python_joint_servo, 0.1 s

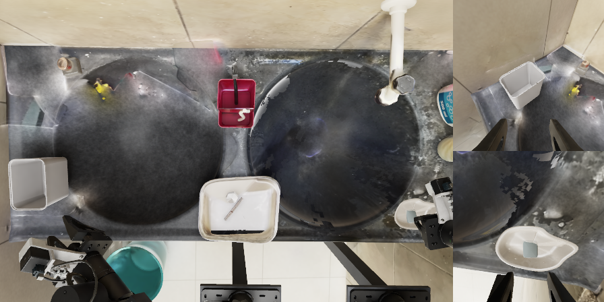R joints -15 83 53 -58 -1 -26, 230 -246 76, 3 2 -100, 18 -98 -1, 37. L joints 54 77 56 -6 0 0, 248 538 242, 52 72 -46, 81 -59 -2, 46. Camera 436 214 873, -6 1 -100, 0 -100 -1
right.servo_j([-0.270, 1.452, 0.922, -1.006, -0.015, -0.455])
right.gripper.move(0.037)
left.servo_j([0.946, 1.341, 0.972, -0.098, 0.003, 0.007])
left.gripper.move(0.046)

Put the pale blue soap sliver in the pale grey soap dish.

right.servo_j([-0.253, 1.251, 0.996, -1.217, -0.091, -0.538])
right.gripper.move(0.036)
